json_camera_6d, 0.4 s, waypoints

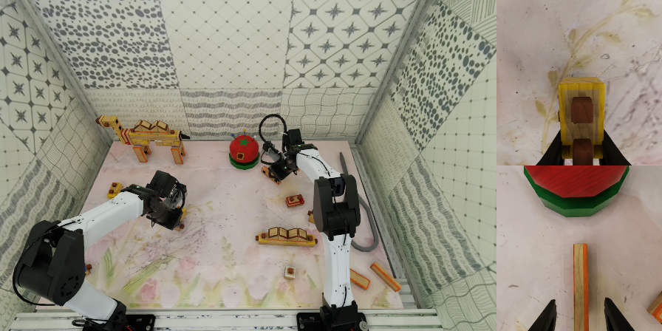R 107 25 1028, -35 27 90, 70 -56 44, 45. L -260 194 895, 10 45 89, 92 31 -26, 31. Camera 869, 0 -63 -77
{"right": {"position": [0.107, 0.025, 1.028], "rotation": [-0.618, -0.786, -0.008, 0.705, -0.558, 0.438], "gripper": 0.045}, "left": {"position": [-0.260, 0.194, 0.895], "rotation": [0.391, -0.838, 0.380, 0.915, 0.310, -0.258], "gripper": 0.031}}

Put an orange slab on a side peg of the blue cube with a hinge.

{"right": {"position": [0.105, 0.035, 1.042], "rotation": [-0.613, -0.790, -0.001, 0.707, -0.550, 0.445], "gripper": 0.044}, "left": {"position": [-0.260, 0.186, 0.885], "rotation": [0.388, -0.837, 0.387, 0.916, 0.306, -0.258], "gripper": 0.000}}
